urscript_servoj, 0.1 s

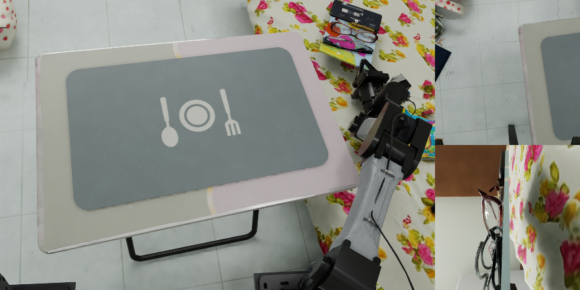R joints -33 188 122 58 -29 85, 595 -550 -145, 99 -7 -11, -11 -1 -99, 5. L joints 14 77 98 -83 7 10, 277 307 305, 48 -1 -88, 3 -100 3, 92. Camera -9 0 714, 38 -13 -92, -5 -99 12
servoj([-0.5757, 3.2739, 2.1289, 1.0195, -0.5067, 1.4905]) # right
rq_move(242) # right
servoj([0.2432, 1.3471, 1.7174, -1.4558, 0.1225, 0.1769]) # left
rq_move(0) # left

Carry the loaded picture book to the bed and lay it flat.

servoj([-0.5915, 3.3201, 2.1681, 1.0050, -0.4954, 1.4830]) # right
rq_move(255) # right
